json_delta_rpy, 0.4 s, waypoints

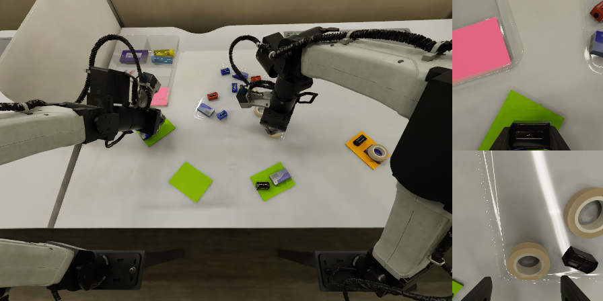R 371 -130 53, 2 2 -100, 93 -38 1, 60. L 395 212 52, 56 -20 -80, -35 -94 -1, 34. Camera 59 -7 541, 42 2 -91, 0 -100 -3

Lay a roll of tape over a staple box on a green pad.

{"right": {"position": {"x": -2.3, "y": -5.6, "z": -4.1}, "rotation": {"roll": -1.0, "pitch": 1.1, "yaw": -0.4}}, "left": {"position": {"x": 4.0, "y": -0.6, "z": -1.2}, "rotation": {"roll": -1.3, "pitch": -2.8, "yaw": -2.2}, "grip": 0.25}}
